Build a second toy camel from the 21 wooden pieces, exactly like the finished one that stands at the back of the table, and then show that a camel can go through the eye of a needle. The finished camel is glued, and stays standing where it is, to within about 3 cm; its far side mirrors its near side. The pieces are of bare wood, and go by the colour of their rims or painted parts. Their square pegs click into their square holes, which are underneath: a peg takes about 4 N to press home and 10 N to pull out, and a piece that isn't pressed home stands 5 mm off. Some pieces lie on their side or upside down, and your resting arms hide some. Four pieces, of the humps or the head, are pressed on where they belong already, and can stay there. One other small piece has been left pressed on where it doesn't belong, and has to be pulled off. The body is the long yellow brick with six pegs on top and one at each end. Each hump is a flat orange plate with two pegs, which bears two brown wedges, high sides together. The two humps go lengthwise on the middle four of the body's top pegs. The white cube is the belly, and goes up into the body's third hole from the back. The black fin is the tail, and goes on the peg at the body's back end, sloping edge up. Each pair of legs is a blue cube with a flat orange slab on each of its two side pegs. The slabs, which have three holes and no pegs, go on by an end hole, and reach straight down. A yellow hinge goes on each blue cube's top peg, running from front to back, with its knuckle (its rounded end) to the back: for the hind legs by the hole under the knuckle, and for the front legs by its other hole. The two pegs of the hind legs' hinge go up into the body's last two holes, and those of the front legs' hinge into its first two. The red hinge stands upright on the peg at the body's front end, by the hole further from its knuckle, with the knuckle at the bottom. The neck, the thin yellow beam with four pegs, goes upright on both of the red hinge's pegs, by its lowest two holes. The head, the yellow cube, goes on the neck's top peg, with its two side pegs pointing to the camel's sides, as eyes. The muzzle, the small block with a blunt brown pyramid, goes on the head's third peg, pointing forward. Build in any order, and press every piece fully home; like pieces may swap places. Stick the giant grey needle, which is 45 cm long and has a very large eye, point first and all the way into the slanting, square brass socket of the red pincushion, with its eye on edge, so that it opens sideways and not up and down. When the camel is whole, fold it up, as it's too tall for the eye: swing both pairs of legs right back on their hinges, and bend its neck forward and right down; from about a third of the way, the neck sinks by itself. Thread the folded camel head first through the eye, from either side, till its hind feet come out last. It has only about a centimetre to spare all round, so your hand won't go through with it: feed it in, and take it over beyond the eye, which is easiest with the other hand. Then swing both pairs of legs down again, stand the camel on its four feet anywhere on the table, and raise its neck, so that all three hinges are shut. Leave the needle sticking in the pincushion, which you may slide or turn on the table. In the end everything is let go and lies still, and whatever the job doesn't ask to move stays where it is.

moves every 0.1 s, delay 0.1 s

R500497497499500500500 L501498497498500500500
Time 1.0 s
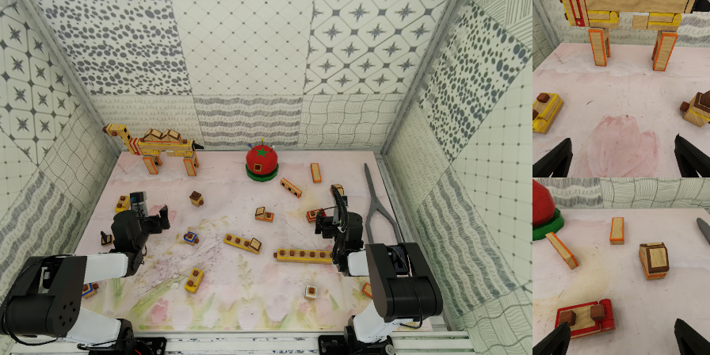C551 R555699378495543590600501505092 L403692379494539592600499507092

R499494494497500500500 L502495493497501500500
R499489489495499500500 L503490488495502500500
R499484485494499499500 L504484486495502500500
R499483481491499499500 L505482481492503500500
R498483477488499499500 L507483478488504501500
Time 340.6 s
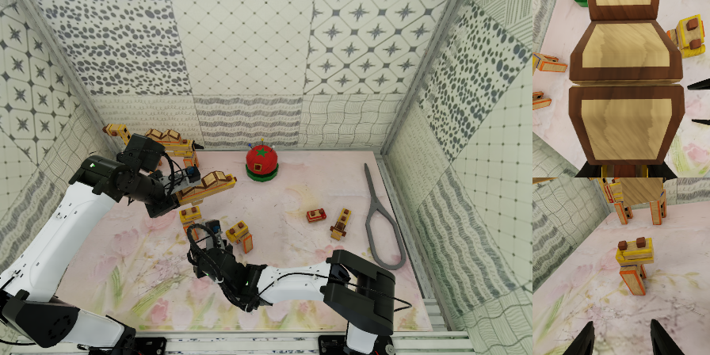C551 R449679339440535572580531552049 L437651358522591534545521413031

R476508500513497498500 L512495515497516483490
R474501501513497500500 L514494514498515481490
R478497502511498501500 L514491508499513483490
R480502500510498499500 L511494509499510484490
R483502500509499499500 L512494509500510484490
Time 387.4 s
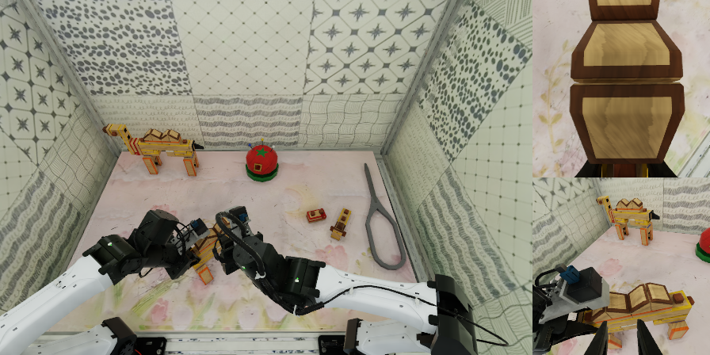C551 R472644333440535572580524556026 L450678330541585533564499423031

R507468507495497491493 L498502498
R506473508495497491500 L498502498
R506471509494496491492 L498503498
R507472510493496490492 L499503498
R506475509494496491500 L499503498
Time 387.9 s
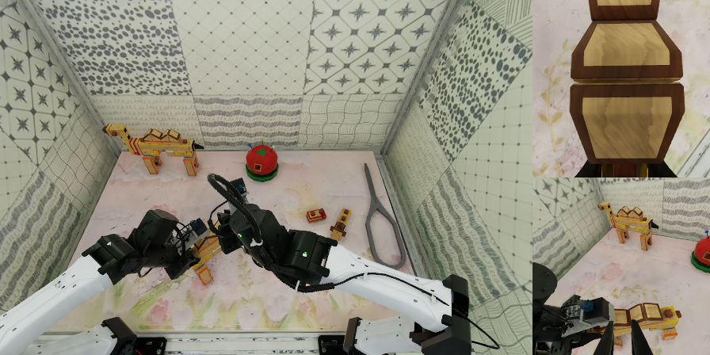C551 R473630337441543568580522556012 L450678330540585533564499423031

R508475513492495493500 L499503498
R510478517489494493500 L499503498
R509482517490494494500 L499503498
R508503515485493492489 L499503498
R508525514481491489489 L498502499
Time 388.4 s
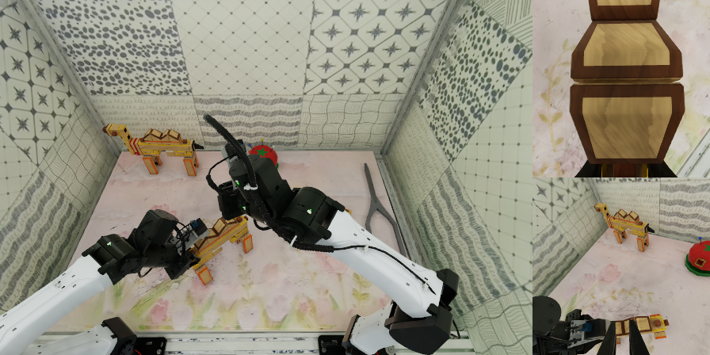C551 R475619346441552562580525555001 L450678330540585533564499423031

R507540514478493487500 L498502499
R506547510477493486500 L498502499
R504537500482493489500 L499503498
R505533499483494491500 L499503498
R506532500484496492500 L499503498
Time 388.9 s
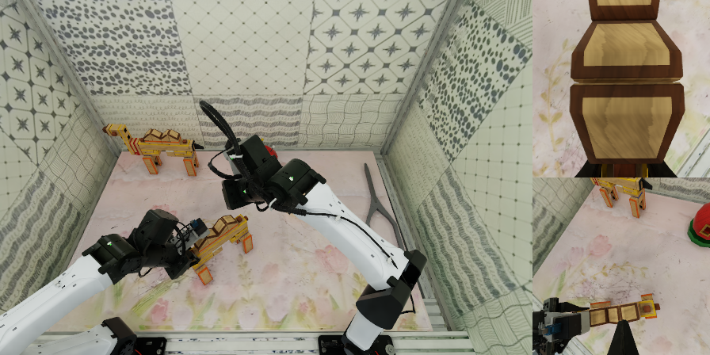C551 R476636352450575543582526551000 L450678330540585533564499423031

R505528503486497493500 L498503499
R505534504485498493500 L498503499
R505536504484498493500 L498503499
R505526503488498495500 L499503498
R504523503489498496500 L499503498
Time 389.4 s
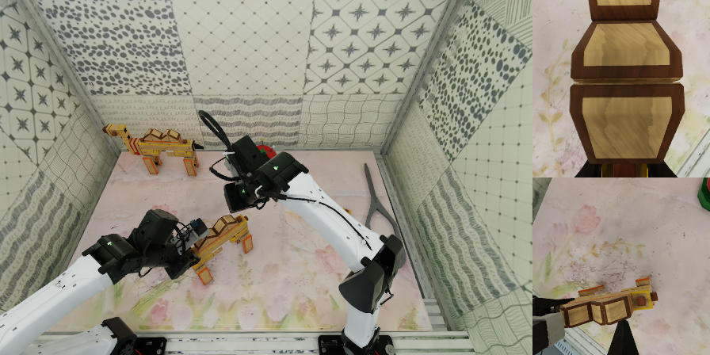C551 R477651355458587527585527546000 L450678330540585533564499423031

R503519501491498497500 L499503498
R503518502491498498500 L498503499
R503513502493499499500 L498502499
R503511501495499499500 L498503498
R503509500497498500500 L499503498
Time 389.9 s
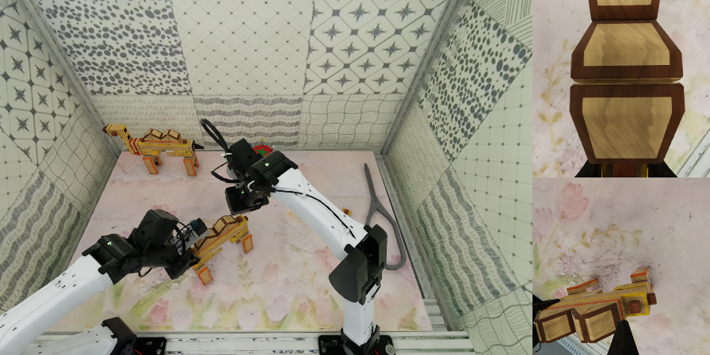C551 R478658355461590519586528543000 L450678330540585533564499423031

R503511500497498500500 L499502498
R503513501497499500500 L499502498
R502509502 L498503499
R501507502 L498503499
R501507502 L499502498
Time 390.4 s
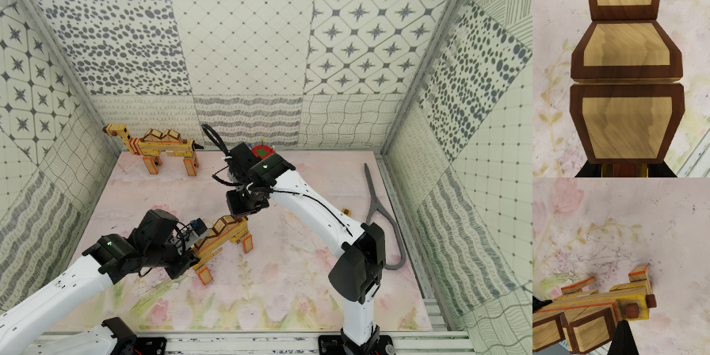C551 R478663355463591516586528543000 L450678330540585533564499423031

R501506502 L499502498
R502502502 L499503498
R502498502 L498502499
R502496501 L498502499
R503496501 L499502498
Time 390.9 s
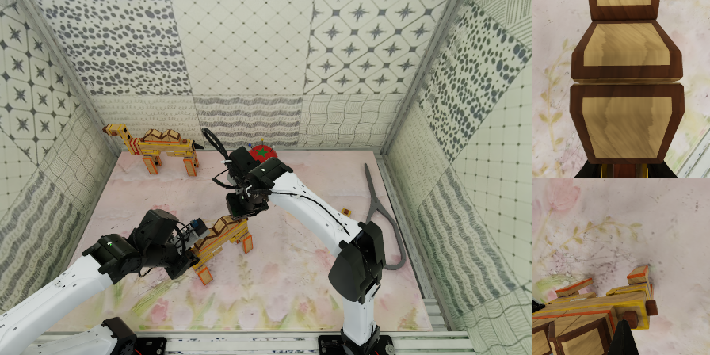C551 R478666355463591516586528543000 L450678330540585533564499423031

R503495500 L499503498
R503495500 L499502498
R503495500 L498502499
R503495500 L498502498
R503495500 L499502498
R503495500 L499503498
R503495500 L498503498
R503495500 L498502499
R503495500 L499502498
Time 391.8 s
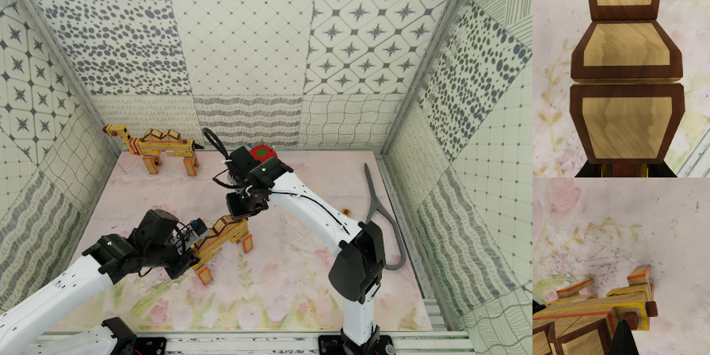C551 R478666356462591516586528542000 L450678330540585533564499423031

R503496500 L499503498
R502496499 L499502498
R502496499 L498502499
R502496499 L498503498
R502496499 L498503498
R502496499 L499503498
R502496499 L499502498
R502496499 L499502498
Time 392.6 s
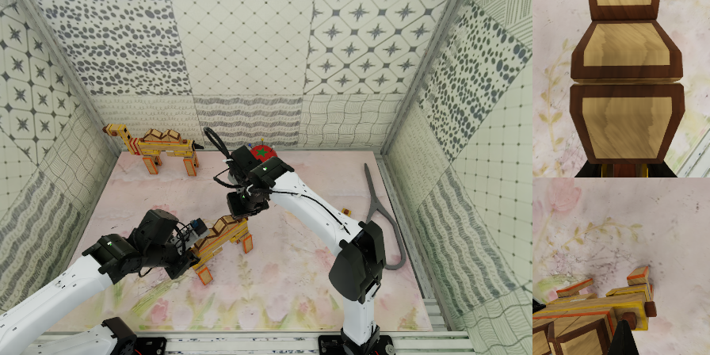C551 R478665356462591515586529543000 L450678330540585533564499423031

R501496499 L498502499
R501498499 L498502499
L499502498
L499502498
L499502498
R502504499 L499502499
R503508499500499501500 L499501499500500500490
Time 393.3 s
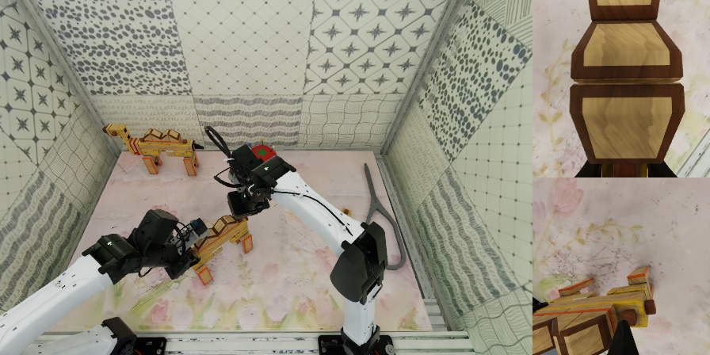C551 R478665356461591516585529543000 L450678330540585533564499423031

R502508500
R499506502
R498508502500500500500 L500502499
R501514499498500498500 L500502499
R506522496495500494500 L500503499
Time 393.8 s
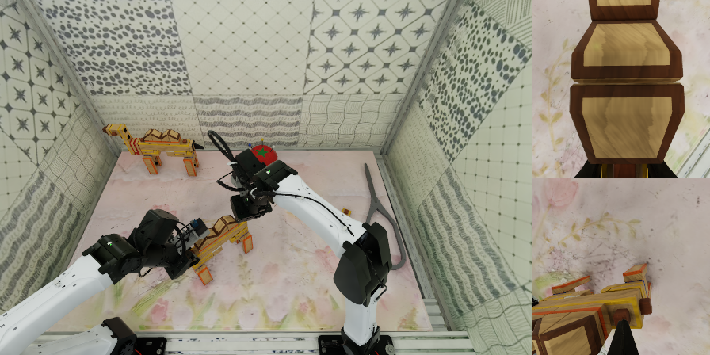C551 R480668355461591515585529543000 L449678330540586533564499423031

R509529493493501491500 L499504500
R512534491491501489500 L500504500
R512534491491501489500 L500504500
R514536490490501488500 L501503501
R516538489489501486500 L501503501501500500490
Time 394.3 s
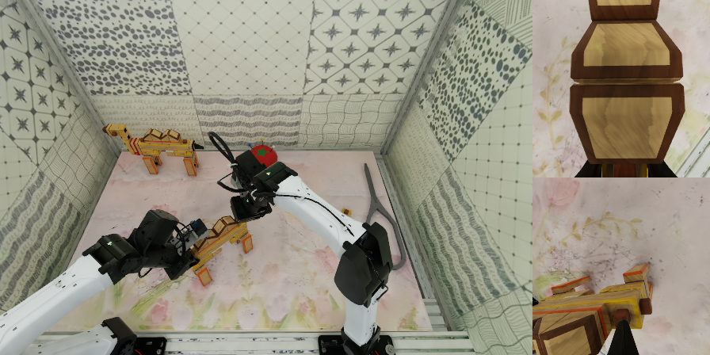C551 R480668354460591514585530544000 L449678330540586532564499423031

R518541487489501485500 L501504501
R519543486488501484500 L501504501
R520546485487501483500 L501504501
R522548484486501482500 L501504501
R523551483485501481500 L501504501
R524551483485501481500 L501504501
R524551483485501481500 L501504501
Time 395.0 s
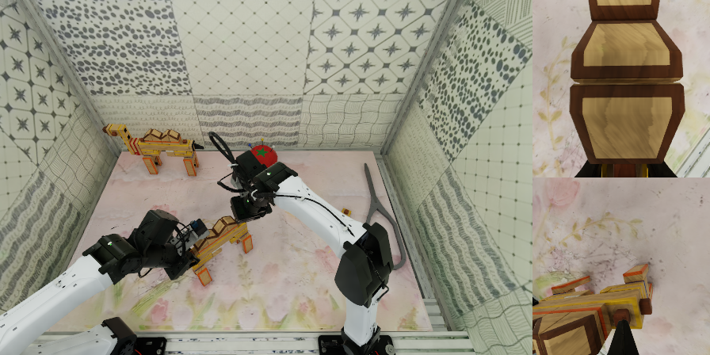C551 R480669354461591514585530543000 L449679330540586532564499423031

R523550483485501481500 L501503501
R522549483486501482500 L501503501
R522549484486501482500 L501503501
R522549484486501482500 L501502501
R521549484486501482500 L500502501
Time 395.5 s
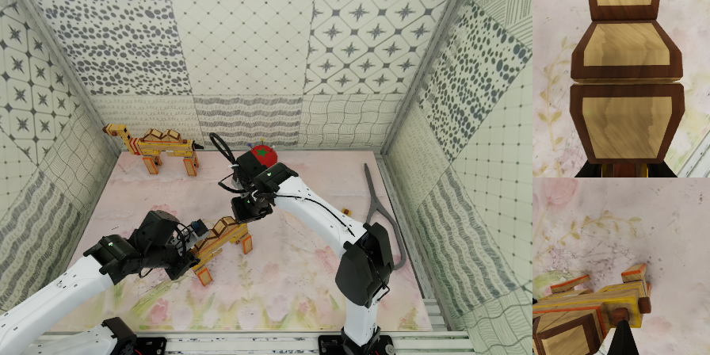C551 R480669354461591514585530543000 L449679330540586533564500423031

R521549484486501482500 L501502501
R521549484486501482500 L501502501
R517537488489501486500 L503499503502500499490
R512524492493500490500 L505496505503500497490
R509517494495500492500 L504497505503500498490
R507510496497500494500 L504498504
R506503497497500495500 L503499504502500499490
R505495497498500496500 L503500504
R503482499499501497500 L502500503
R499468503502501500500 L502500503
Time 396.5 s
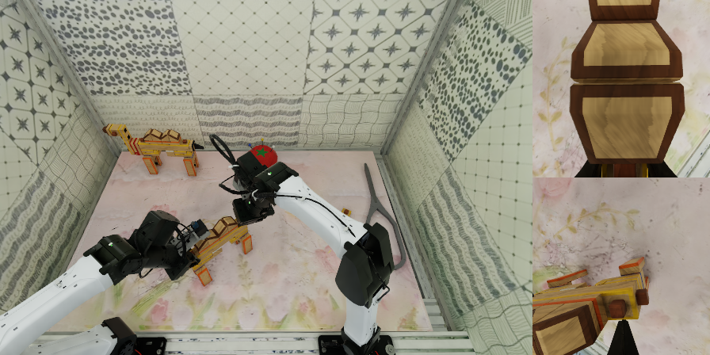C551 R482667352463592512585529543000 L449679330540586533564500423031

R498463504504501502500 L502501503
R498467503504501503500 L502501503
R499474502504501503500 L502501502501500499490
R499475502505501504500 L502501502
R506484504504503502514 L501501502
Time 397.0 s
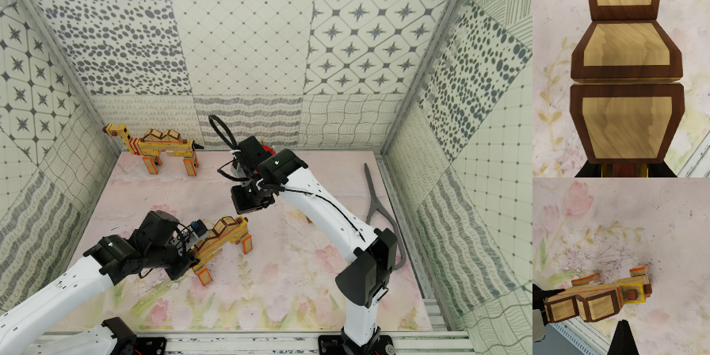C551 R481654354457589518584531545000 L449679330540586533564500423031

R513492505503506501507 L501502502
R524501509502509499508 L501502501
R532511511500512496500 L501502501500500500490
R536516514500515495513 L501502501
R537517516500516495510 L501502501
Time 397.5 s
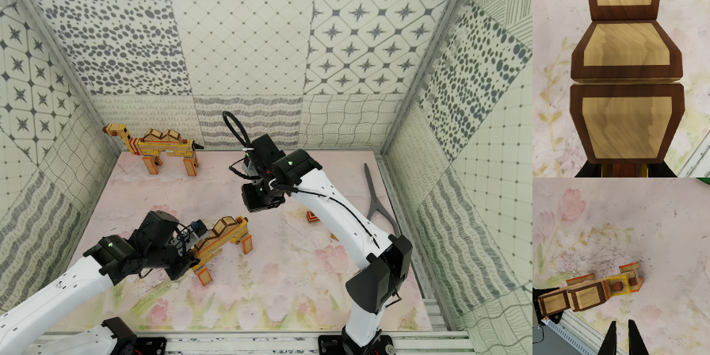C551 R490654355460589522588530538015 L449679330540586533564500423031

R532514515501515496505 L501502501
R533512516502515496512 L501502501
R534513516501516496512 L501502501
R539515517501517495506 L501502501
R528511514501513496500 L501502501
